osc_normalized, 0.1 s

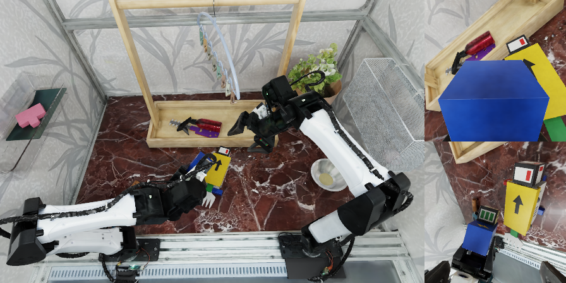R 259 -76 273, 8 66 -75, -26 -71 -65, 84. L 197 75 185, 83 -24 -51, -49 -76 -43, 54. Camera -145 2 867, 56 1 -83, -2 -100 -3

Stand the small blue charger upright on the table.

[-0.020, 0.023, 0.021, 0.029, 0.048, -0.002, -0.78, 0.009, -0.023, 0.028, 0.001, -0.054, -0.034, 0.71]
